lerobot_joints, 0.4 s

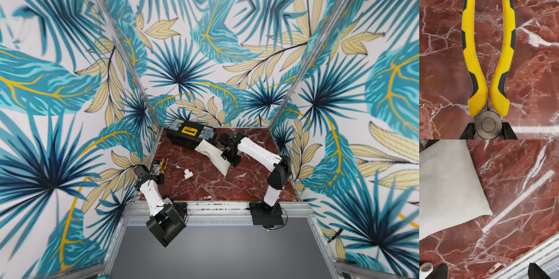R joints 43 104 98 -85 1 88, 248 -81 179, -1 -1 -100, -71 -70 2, 74. L joints 43 49 30 -46 20 38, 183 394 96, 52 2 -86, 0 -100 -2, 24. Camera -120 59 891, 62 0 -78, 0 -100 0
{"right_j1.pos": 42.8, "right_j2.pos": 103.9, "right_j3.pos": 98.4, "right_j4.pos": -84.7, "right_j5.pos": 1.2, "right_j6.pos": 88.3, "right_grip.pos": 81, "left_j1.pos": 42.8, "left_j2.pos": 49.0, "left_j3.pos": 29.7, "left_j4.pos": -45.7, "left_j5.pos": 20.2, "left_j6.pos": 38.4, "left_grip.pos": 26}

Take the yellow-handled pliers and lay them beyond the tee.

{"right_j1.pos": 42.9, "right_j2.pos": 103.9, "right_j3.pos": 98.4, "right_j4.pos": -84.7, "right_j5.pos": 1.2, "right_j6.pos": 88.3, "right_grip.pos": 80, "left_j1.pos": 45.8, "left_j2.pos": 58.9, "left_j3.pos": 15.3, "left_j4.pos": -22.5, "left_j5.pos": 24.1, "left_j6.pos": 40.1, "left_grip.pos": 0}
